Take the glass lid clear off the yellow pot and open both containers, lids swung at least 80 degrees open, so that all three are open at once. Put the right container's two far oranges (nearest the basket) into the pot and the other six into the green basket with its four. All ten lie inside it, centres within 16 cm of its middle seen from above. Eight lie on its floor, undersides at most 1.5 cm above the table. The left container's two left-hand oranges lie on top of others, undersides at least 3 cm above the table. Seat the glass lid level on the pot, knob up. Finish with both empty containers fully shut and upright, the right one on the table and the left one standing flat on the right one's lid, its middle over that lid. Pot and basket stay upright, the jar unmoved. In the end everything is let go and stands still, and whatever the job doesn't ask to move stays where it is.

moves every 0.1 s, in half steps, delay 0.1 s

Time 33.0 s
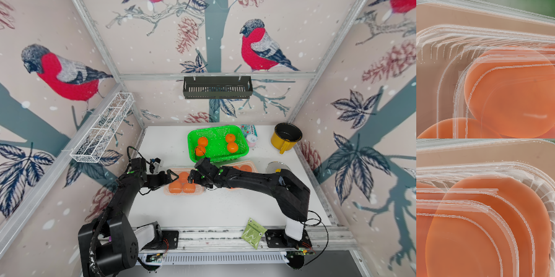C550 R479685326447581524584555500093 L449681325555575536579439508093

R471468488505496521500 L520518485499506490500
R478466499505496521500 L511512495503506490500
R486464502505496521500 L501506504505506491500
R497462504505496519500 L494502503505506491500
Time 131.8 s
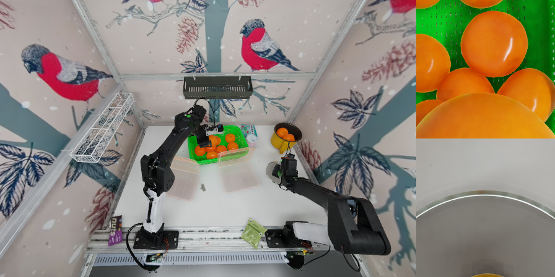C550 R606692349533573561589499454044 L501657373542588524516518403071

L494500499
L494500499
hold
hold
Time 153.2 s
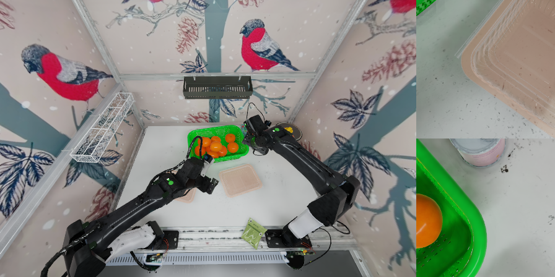C550 R552647360510584553587518454077 L494658322551573546580479444091

R352524419491480535509 L342524500475476492500
R352524421493480535506 L347524497475478492500
R352522421493482537508 L351526495475478490500
R352520421493482537506 L358526492478480487500
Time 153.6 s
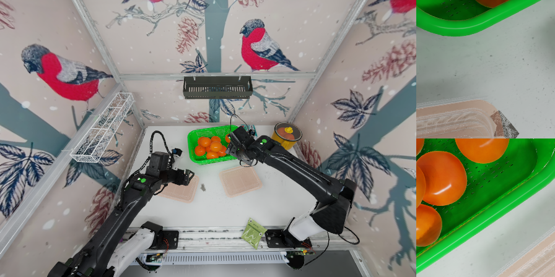C550 R528649346491585551589530466088 L464659327542575551590471468091

R349518422492482539506 L372524494480488481500
R349520422492482539500 L383520498483496475500
R347530424491482537500 L420526497490506472500
R345538424491482535500 L450532495496512473500
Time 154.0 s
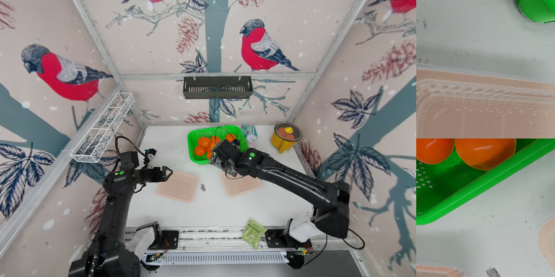C550 R506648332469582549585547476092 L438664329540577550591460488091

R348552430489484533500 L489544490501518480500
R356562433490486531500 L507552493504516484500
R386570452490490525500 L513542492503512490500
R410574467491492521500 L511528495501508492500
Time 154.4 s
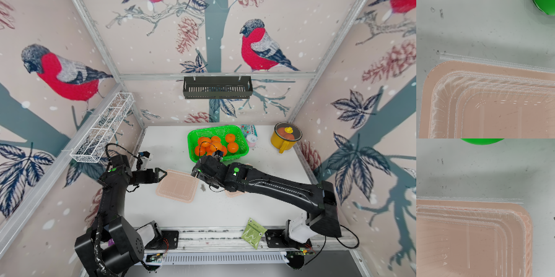C550 R486653320454577544579558481092 L436670328548574547587454483091

R441580486494494513500 L506512501503506494500
R460586494495496509500 L506510499501504494500
R472568498495496505500 L506510497501504494500
R476548497495496503500 L506510497499502494500
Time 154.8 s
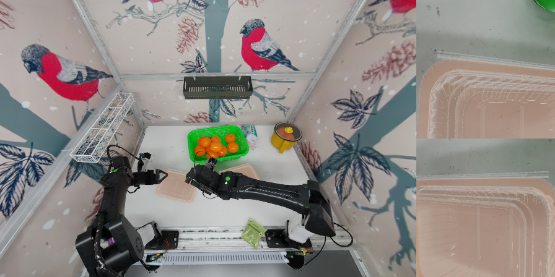C550 R481663318450575543576562481092 L436670328548573548587455481091

R478530497495494503500 L507512495499502494500
R482528496496494501500 L507512495497502492500
R487530494496494499500 L507512495497502492500
R489532494494494497500 L507512493497502492500
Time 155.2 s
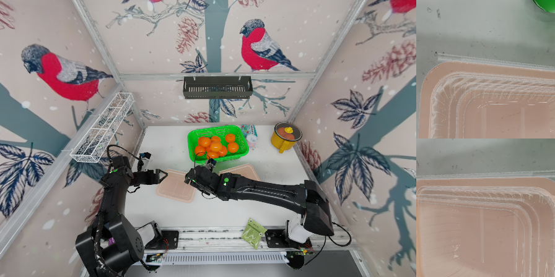C550 R480662319448574543575564481092 L436670329548573548587455481091

R489534494494494497500 L507512493497502494500
R489534492494494497500 L507512493497502494500
R489534494494494497500 L507512493497502494500
R491534495494496497500 L507512493497502494500
R491534495495496495500 L507512493497502494500
R491534495495494495500 L507512493497502494500
R491534495495494495500 L505510495497502495500
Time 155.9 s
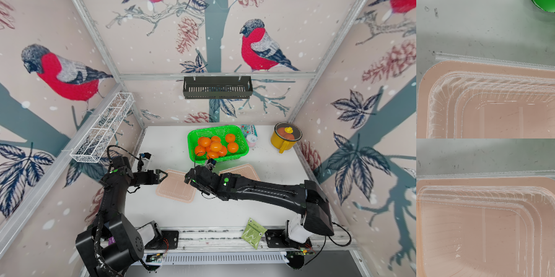C550 R480662319448574543574564481092 L436671328550573547586453480091

R491534495495494495500 L504504499
R491534495495494495500
R491534493495494495500
R491534495495494495500
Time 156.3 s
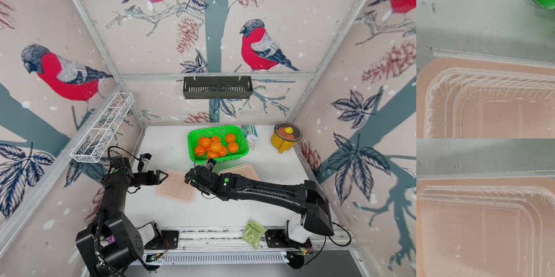C550 R479663319448574543575564481092 L437672328550573547586453480091

R491530495496496497500
R493526495
R492524497
R495526495
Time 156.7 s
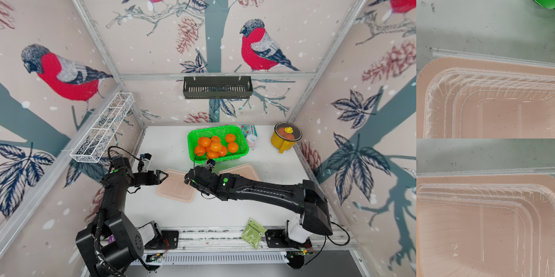C550 R479663319448574543575564481092 L437672328551572547586453480091

R495524495496496497500
R495526495497496495500
R495524495497496495500
R495524495497496495500
R487542494 L502520500
R479560493 L504538501
R475578492496498497500 L504554503
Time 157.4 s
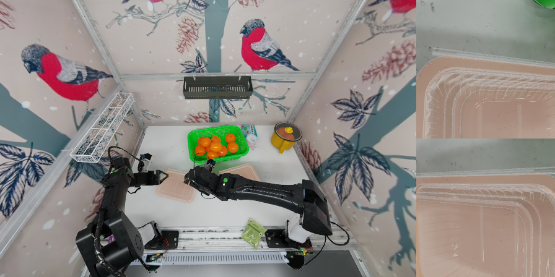C550 R478665319448574542575563481092 L437674327551573546585452481091

R479586493 L501558506
R484580496 L496550512
R486568500 L496546514508500503500
R475548505 L507530511508500503500
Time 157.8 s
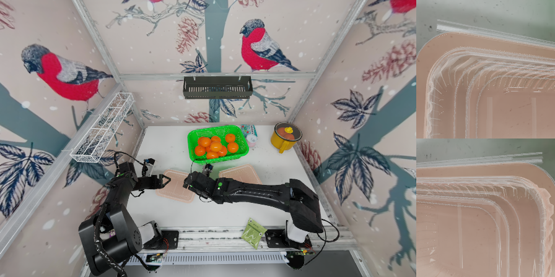C550 R477675318449576541576562480092 L438683326552573544585450481091

R467538505 L517518508508498503500
R463528507 L523506507506498503500
R459514506 L521498507506496503500
R465504505 L509494507505496505500
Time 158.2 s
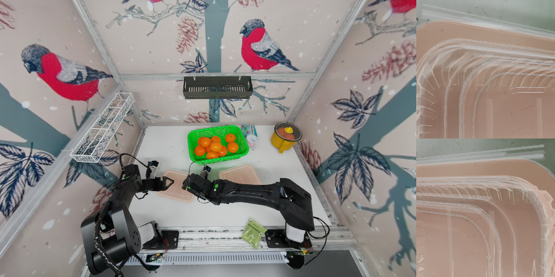C550 R474680318450576541577561480092 L442686326554572544584450479091

R477502503 L499496506503494505500
R481502503
R482502501
R482502501
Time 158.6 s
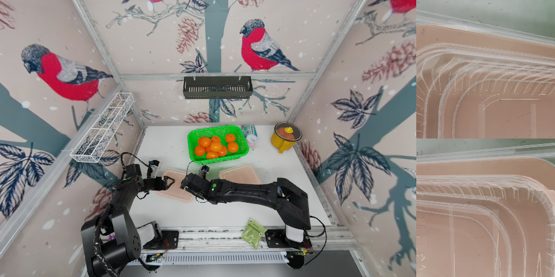C550 R473680319450576541576561480093 L443686327552572546585451479091

R484504502
R484504502
R484504502
R484504502
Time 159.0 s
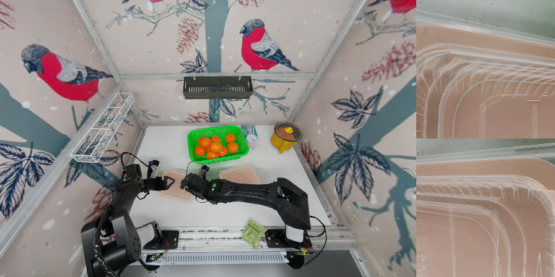C550 R472680319450576541576561480093 L443686327551572546586452480091

R484504502
R486504502
R488500502
R490496501
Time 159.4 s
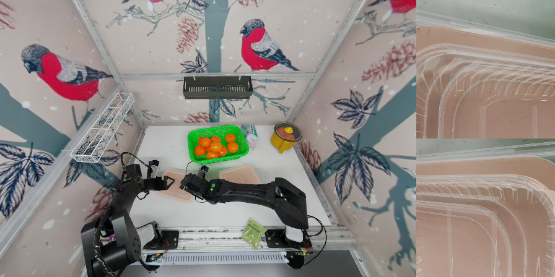C550 R472681319450576541577561480093 L442686327550573547586453480091

R490494501
R490494501
R490494501
R490494501
R490494501
R492494501
R492494501
R492494501
R492494501
R492492501
R492494501
R494492501
R486492502 L508500497
R479492505 L515500496
R475492505 L519500495
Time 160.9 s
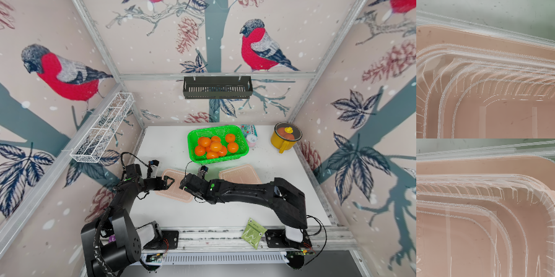C550 R471682319451577541577560480093 L442686328550572548587454480092

R473490504 L523502491
R475472505503500508500 L521494491497502495500
R475454503503498510500 L518484490495502493500
R475434503502498512500 L516466490493502493500
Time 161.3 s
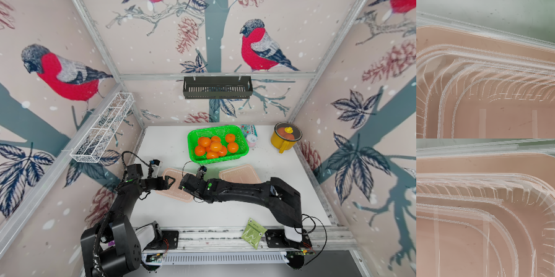C550 R471683319454579540580557479093 L443684328548572550587456479092

R473418502504498515500 L514450490493502493500
R475398505504498517500 L515432492493502493500
R479386503504498517500 L518424488493502491500
R495374503504496517500 L532422484491500491500
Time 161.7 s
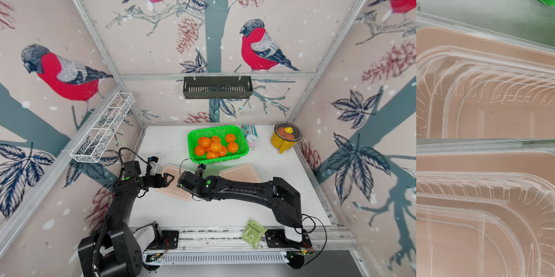C550 R470677320455580540580556479093 L443675329547572551588458478092

R513366506504494517500 L545422480489498490500
R537368509504490517500 L568430479487494490500
R552372515505484519500 L579436483486488488500
R560382517505480521500 L587446484486484488500
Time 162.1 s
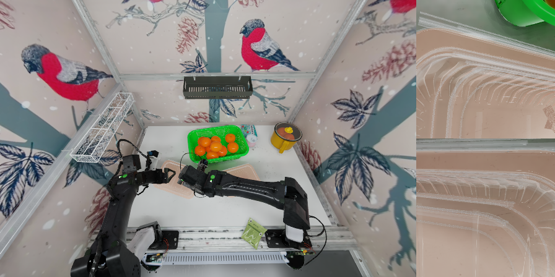C550 R477665320457581539582553480093 L450662329546571553589459478092

R558394516505478523500 L589452486486480486500
R559414514505476523500 L590464490486476486500
R555430510505472525500 L589470498490474488500
R557442510504470527500 L592478507493474491500
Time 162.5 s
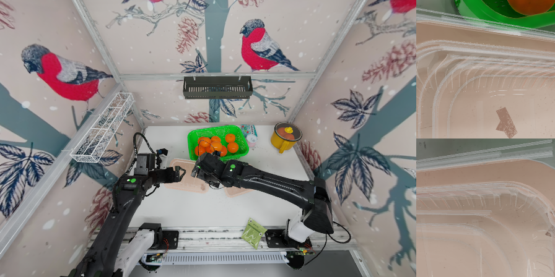C550 R493658324456583535584552483093 L465658326544574551589456487092

R555442514506470527500 L593478515499472492500
R555442514508468527500 L592476523505472493500
R553444511508468527500 L591472531509470493500
R553448508508466527500 L592470533511470493500
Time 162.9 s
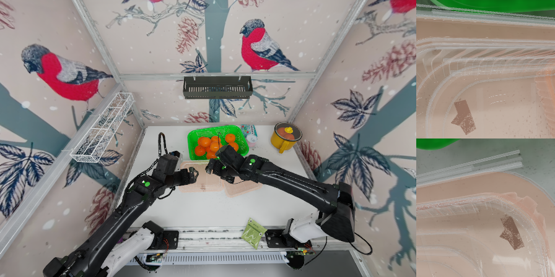C550 R508656328453583530584552488093 L479658323540576552589455497092

R556452504508464527500 L596470538513470494500
R557456498507462525500 L596470538515470494500
R558458492507462525500 L596472538515470494500
R559458486505460523500 L596474536515470496500
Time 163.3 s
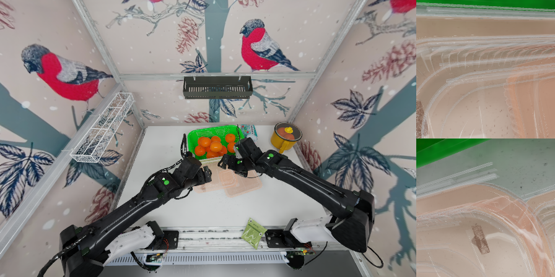C550 R523655333449582527584554495093 L495657324535576555589455506092

R559460482505458523500 L596476534515472496500
R562464478503458521500 L598478534514472498500
R562470472501456520500 L597480532512472498500
R559472470499458518500 L593482529512472498500
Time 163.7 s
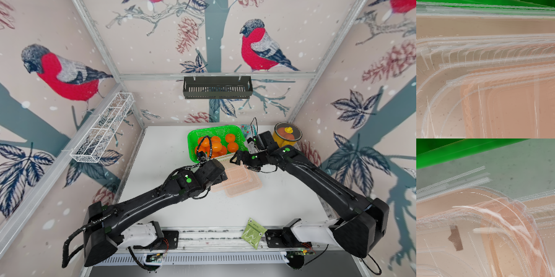C550 R537654337445580523583556503093 L510656325529576559588455515092

R555472465499458518500 L587484528513474496500
R545478466497460518500 L577488527513474496500
R539488465495462520500 L571498528512476498500
R526510461492466517500 L553514526512480500500
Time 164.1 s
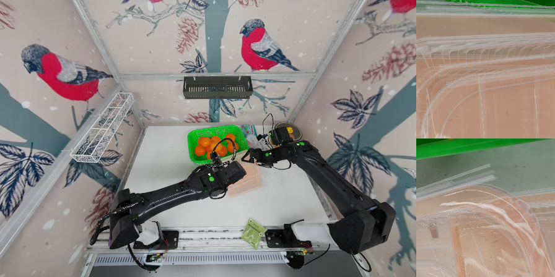C550 R550653340442579520582556514093 L524656325525575561586454522092

R514520458490472517500 L541526526512482502500
R498524455490476517500 L523528525512486502500
R491530452488482516500 L514532528514488502500
R484530453487486518500 L506530529514490502500
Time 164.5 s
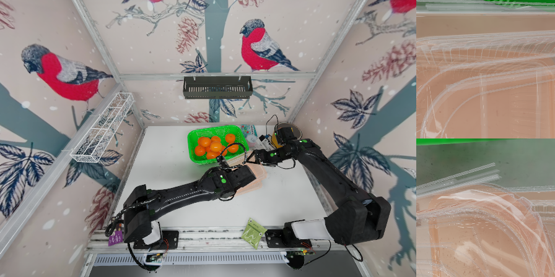C550 R554657340441579516580556521093 L529661325523576561585454525092

R484528455485490518500 L504530531514490502500
R486518458486492516500 L506520531514490500500
R486510458486492516500 L505514533516490500500
R491506460486492516500 L498510530516492500500
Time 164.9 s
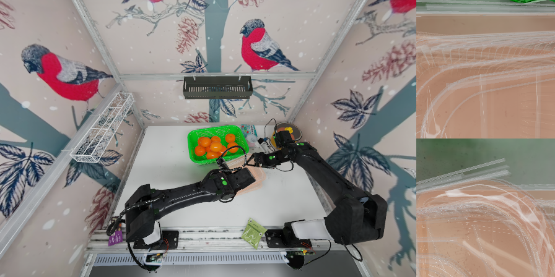C550 R554661340440579515580556523093 L528664325522576561585454526092

R499504462484494516500 L492508525514492500500
R509504465484494516500 L481506520512492502500
R515502466484494514500 L472502514510494503500
R525500469484494514500 L458498510510494503500
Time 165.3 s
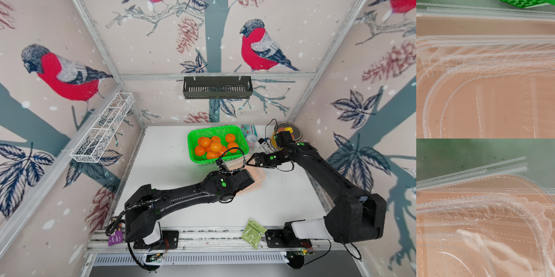C550 R555661340439577515578558523093 L528666325523575563584453526092

R534500474484494510500 L452488507512494504500
R542486478487494508500 L443478504512494504500
R545474478487494508500 L439466506512494504500
R546448476487494508500 L436440507512494504500
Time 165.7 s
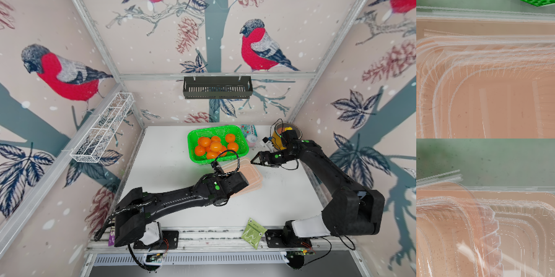C550 R562660343438577515578558523093 L520666321522576561585454526092

R544432472484492510500 L438414511514494502500
R537428465482492512500 L442408512514494502500
R532436458480492511500 L446410513514494502500
R519458450476494513500 L459428516514494504500
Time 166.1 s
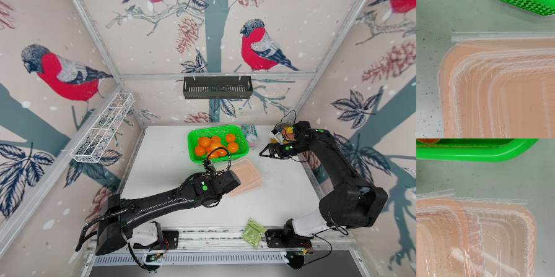C550 R571648347439577518578556526093 L512656319523575562584453526092

R509474449476494513500 L467446520514494504500
R497488449476494513500 L479462523512494504500
R493492452480496513500 L486468526514494502500
R490494458482498514500 L492466527514492500500
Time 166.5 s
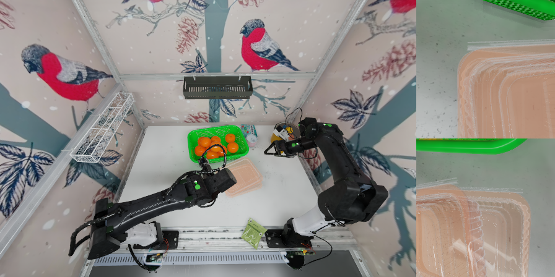C550 R574646346439578514578557526093 L509654318521577561586455526092

R491494460484498514500 L496464528516492498500
R491494462484500512500 L496464530517492496500
R491494462484500512500 L498464530517492496500
R491494464484500512500 L498464530517492496500
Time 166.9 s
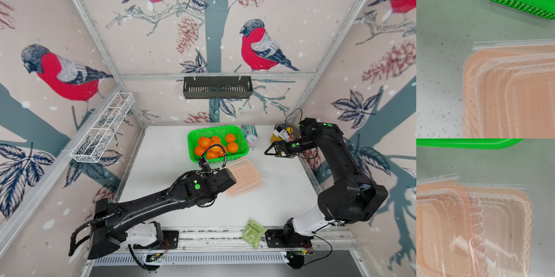C550 R574646346438578513578557526093 L508654317521577560586456526092

R491494464484500512500 L498464530517492496500
R491494464484500512500 L498464530517492496500
R491494464484500512500 L498464530517492496500
R491494464484500512500 L498466528517492496500
R491496466484500512500 L497474524514494498500
R492496473487500508500 L498484516510496499500
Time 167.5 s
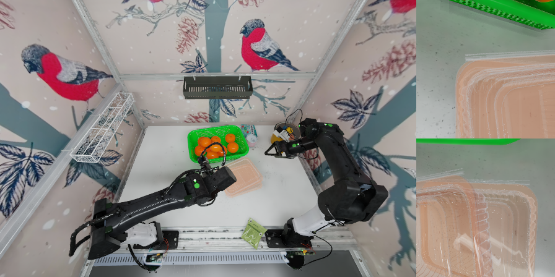C550 R573645344436576511576560524093 L508651320521574564585454526092

R493500479491500507500 L498488512506498499500
R494500483494500503500 L499490510506498499500
R496502485494500503500 L499490510506498499500
R498502484494500503500 L501490508506498499500
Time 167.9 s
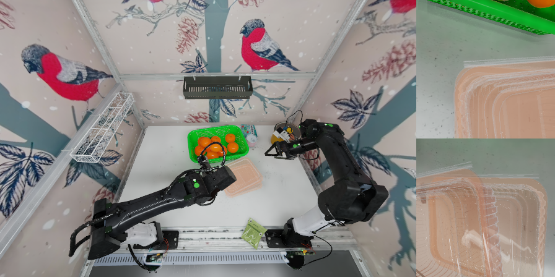C550 R573645343435575510575562524093 L508651320520574564585454526092

R496502483494500503500 L501490508506498499500
R498502484494500501500 L501490508506498499500
R496502485494500501500 L501490508504498499500
R496502485494500501500 L501490508504498499500
R496502485494500501500 L501492508
R498502486494500501500 L499494508
R496502485494500501500 L499494506
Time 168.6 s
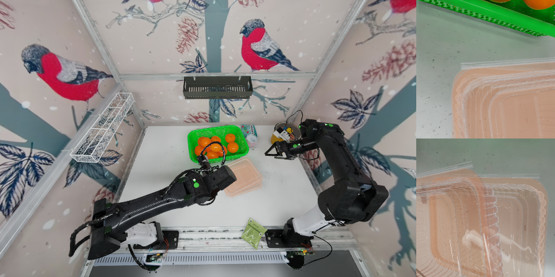C550 R573645343435575510575562523093 L508650320521573565585454525092

R498502486494500501500 L499494506
R498502488 L499496506
R498502488 L499496506
R498502488 L499496506
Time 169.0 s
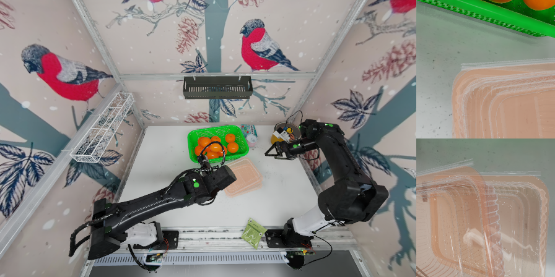C550 R573645343435575510575562523093 L508650320521573565585454526092

R498502488 L499496506
R497502490 L499496506
R497502490 L499496504
R497502490 L499496504
R497502490
R497502490
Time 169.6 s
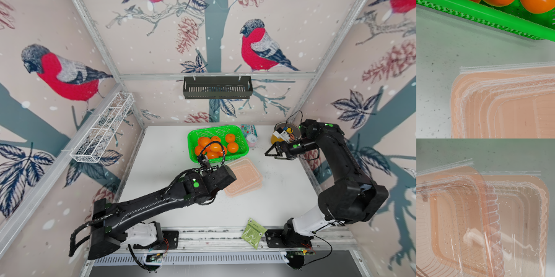C550 R573645343435575509575562523093 L508650321520573566585453526092

R497502490
R499502492
R499500494
R499498496
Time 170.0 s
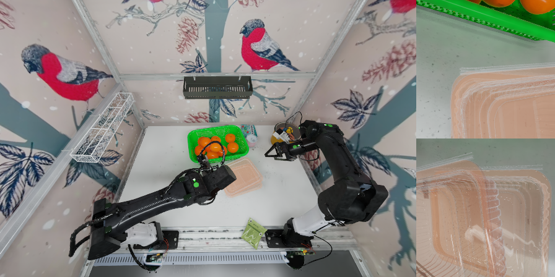C550 R573646342434575508575563522093 L508650321520573566585453526092

R498496498
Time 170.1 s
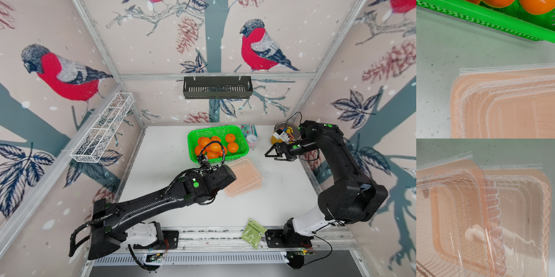C550 R573646342434575508575563521093 L508649321520573566585453526092

done
